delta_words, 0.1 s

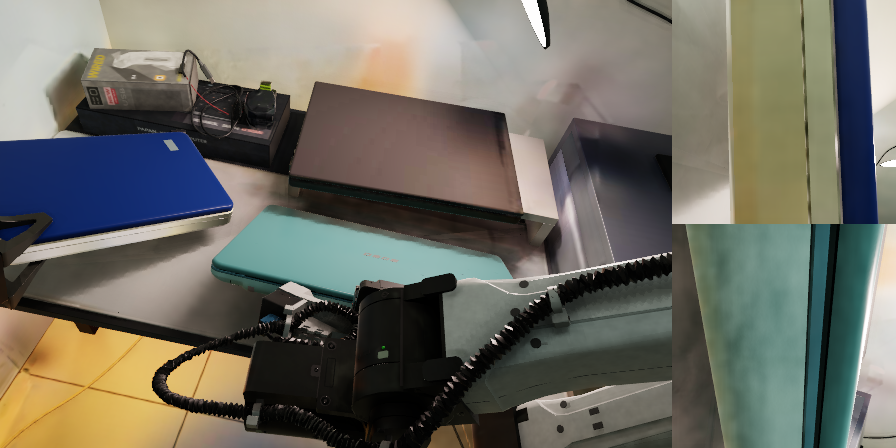R 96 424 267, 12 52 85, 10 -86 51, 25. L -280 436 330, 47 24 85, 22 -96 15, 40. Camera 538, 8 75 65, 99 -11 0

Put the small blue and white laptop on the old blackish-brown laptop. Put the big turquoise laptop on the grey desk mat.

R right 21 up 22 away 30 tipaway 11 cw 1 tipright 6 close 25 L up 11 away 1 tipaway 3 tipleft 3 close 40
